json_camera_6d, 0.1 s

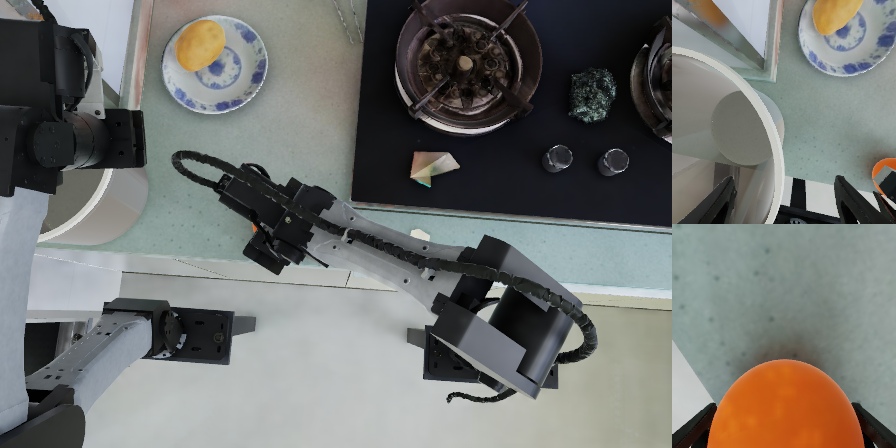R -90 4 797, -24 2 97, 52 -84 15, 93. L -285 -107 621, -15 -19 97, 99 -4 15, 73. Camera 816, 0 -18 -98
{"right": {"position": [-0.090, 0.004, 0.797], "rotation": [-0.820, -0.540, -0.190, 0.520, -0.841, 0.148], "gripper": 0.093}, "left": {"position": [-0.285, -0.107, 0.621], "rotation": [-0.008, -0.982, -0.189, 0.989, -0.036, 0.146], "gripper": 0.073}}

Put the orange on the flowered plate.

{"right": {"position": [-0.090, 0.004, 0.797], "rotation": [-0.820, -0.540, -0.191, 0.520, -0.841, 0.147], "gripper": 0.093}, "left": {"position": [-0.289, -0.093, 0.614], "rotation": [-0.024, -0.978, -0.209, 0.983, -0.061, 0.172], "gripper": 0.073}}
